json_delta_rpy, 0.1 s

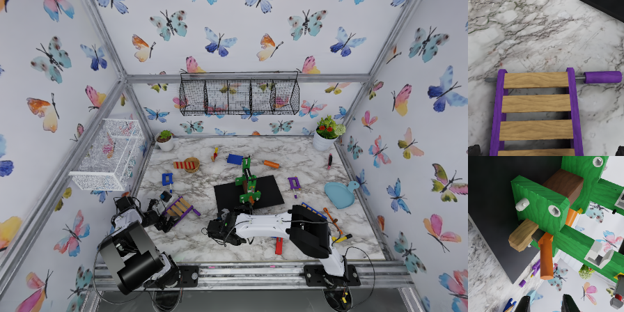R 239 1 93, 81 -34 -48, 55 14 82, 24. L 237 339 61, 53 -50 -68, -67 -75 2, 94. Camera -117 68 881, 63 0 -78, -1 -100 0

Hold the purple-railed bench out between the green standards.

{"left": {"position": {"x": 0.9, "y": -1.0, "z": -3.0}, "grip": 1.00}}
